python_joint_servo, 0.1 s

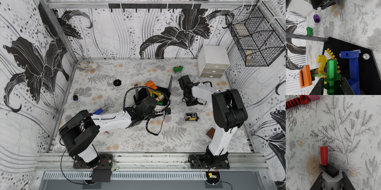R joints 17 109 64 -35 25 99, 365 -269 25, 27 -37 -89, -96 -14 -24, 30. L joints -55 94 50 5 -13 53, 289 -28 118, 64 -47 -60, -69 0 -73, 26. Camera -125 39 903, 52 1 -86, 0 -100 -1
right.servo_j([0.291, 1.909, 1.120, -0.612, 0.443, 1.725])
right.gripper.move(0.030)
left.servo_j([-0.956, 1.633, 0.868, 0.085, -0.220, 0.926])
left.gripper.move(0.026)

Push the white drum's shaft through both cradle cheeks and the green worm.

right.servo_j([0.291, 1.911, 1.122, -0.618, 0.447, 1.724])
right.gripper.move(0.041)
left.gripper.move(0.000)
